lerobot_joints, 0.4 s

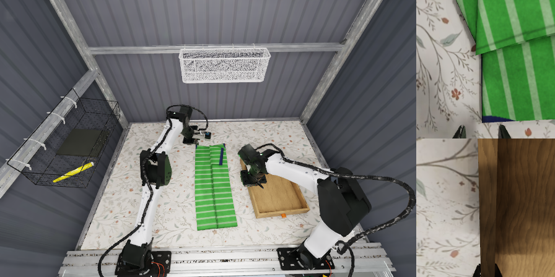R joints 31 102 68 -50 2 26, 292 -136 41, 11 3 -99, 8 -100 -2, 8. L joints -15 152 148 -70 19 88, 536 110 62, 18 -39 -90, -94 20 -28, 28. Camera -54 60 794, 64 -1 -77, -2 -100 -1
{"right_j1.pos": 31.5, "right_j2.pos": 102.4, "right_j3.pos": 68.2, "right_j4.pos": -50.1, "right_j5.pos": 1.9, "right_j6.pos": 26.2, "right_grip.pos": 9, "left_j1.pos": -14.6, "left_j2.pos": 151.6, "left_j3.pos": 148.0, "left_j4.pos": -69.8, "left_j5.pos": 19.3, "left_j6.pos": 87.8, "left_grip.pos": 30}

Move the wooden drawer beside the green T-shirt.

{"right_j1.pos": 40.6, "right_j2.pos": 97.5, "right_j3.pos": 65.4, "right_j4.pos": -50.4, "right_j5.pos": 5.9, "right_j6.pos": 36.3, "right_grip.pos": 0, "left_j1.pos": -14.6, "left_j2.pos": 151.6, "left_j3.pos": 148.0, "left_j4.pos": -69.8, "left_j5.pos": 19.3, "left_j6.pos": 87.8, "left_grip.pos": 30}
